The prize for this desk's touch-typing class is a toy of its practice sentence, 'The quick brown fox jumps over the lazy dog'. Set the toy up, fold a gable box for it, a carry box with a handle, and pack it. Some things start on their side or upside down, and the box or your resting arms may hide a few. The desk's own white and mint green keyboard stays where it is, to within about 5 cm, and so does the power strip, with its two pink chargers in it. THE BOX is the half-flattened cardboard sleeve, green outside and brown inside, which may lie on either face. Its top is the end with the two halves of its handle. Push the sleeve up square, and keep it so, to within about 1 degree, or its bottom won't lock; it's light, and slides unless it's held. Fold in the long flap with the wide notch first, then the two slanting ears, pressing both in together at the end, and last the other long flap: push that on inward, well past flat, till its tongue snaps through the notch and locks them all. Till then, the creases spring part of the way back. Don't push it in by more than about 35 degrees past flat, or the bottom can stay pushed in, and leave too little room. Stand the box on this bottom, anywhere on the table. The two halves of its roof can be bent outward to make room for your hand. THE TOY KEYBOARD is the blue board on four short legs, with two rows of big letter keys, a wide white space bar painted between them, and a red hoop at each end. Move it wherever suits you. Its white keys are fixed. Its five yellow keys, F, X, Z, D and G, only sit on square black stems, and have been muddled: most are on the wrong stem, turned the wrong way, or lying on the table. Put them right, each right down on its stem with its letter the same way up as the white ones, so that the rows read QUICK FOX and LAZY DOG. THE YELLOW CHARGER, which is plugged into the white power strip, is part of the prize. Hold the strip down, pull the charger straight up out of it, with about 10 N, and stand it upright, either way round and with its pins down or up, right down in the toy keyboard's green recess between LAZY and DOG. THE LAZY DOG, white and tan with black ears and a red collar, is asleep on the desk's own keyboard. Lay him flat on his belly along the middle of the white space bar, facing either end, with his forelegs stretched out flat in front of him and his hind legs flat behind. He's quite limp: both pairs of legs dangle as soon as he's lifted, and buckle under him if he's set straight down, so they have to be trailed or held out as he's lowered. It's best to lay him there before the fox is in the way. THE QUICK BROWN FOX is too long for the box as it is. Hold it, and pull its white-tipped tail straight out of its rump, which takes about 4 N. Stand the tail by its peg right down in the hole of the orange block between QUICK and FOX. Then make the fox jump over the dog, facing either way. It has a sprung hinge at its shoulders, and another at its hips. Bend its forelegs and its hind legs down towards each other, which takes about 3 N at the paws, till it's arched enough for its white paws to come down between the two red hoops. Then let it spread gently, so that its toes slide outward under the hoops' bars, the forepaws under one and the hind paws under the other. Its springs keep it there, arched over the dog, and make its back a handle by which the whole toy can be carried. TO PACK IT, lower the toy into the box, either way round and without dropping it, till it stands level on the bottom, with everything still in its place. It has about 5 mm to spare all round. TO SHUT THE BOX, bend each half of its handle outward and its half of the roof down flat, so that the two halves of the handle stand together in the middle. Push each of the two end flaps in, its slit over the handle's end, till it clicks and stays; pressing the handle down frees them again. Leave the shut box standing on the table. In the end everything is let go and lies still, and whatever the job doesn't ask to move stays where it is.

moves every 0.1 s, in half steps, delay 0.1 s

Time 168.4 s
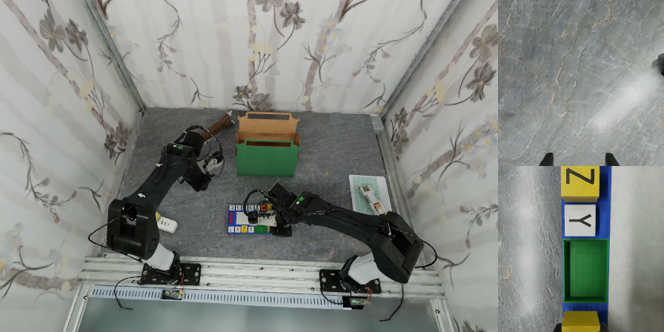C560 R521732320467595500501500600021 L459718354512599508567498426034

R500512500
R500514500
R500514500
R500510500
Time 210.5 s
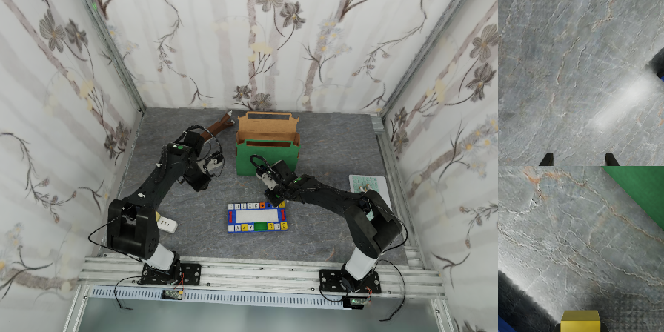C560 R522737355469590531573501568022 L459718354512599508567498426034

R502518520510514504490
R504520514508510502490
R506526510508508500490
R506528508506506500490
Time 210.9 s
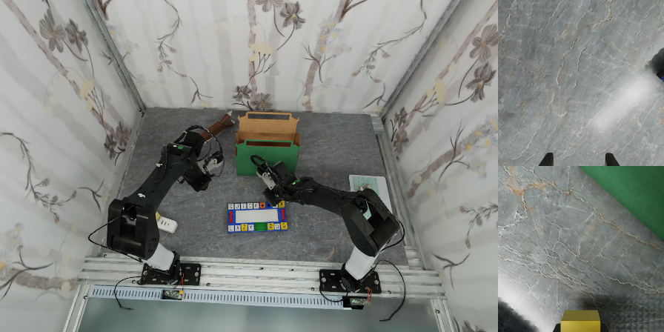C560 R522739357469589535577502564022 L459718354512599508567498426034

R506526508506504500490
R504518510506504500490
R504512510506504500490
R506508510506504500490
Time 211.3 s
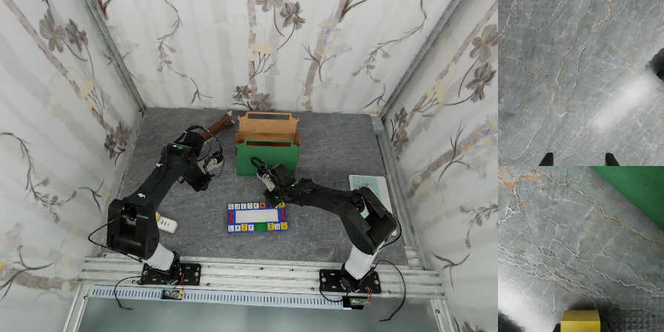C560 R522741357470589535577501564022 L459718354512599508567498426034

R506508508506504500490
R506508508506504500490
R508508508506504498490
R508510506506504498490
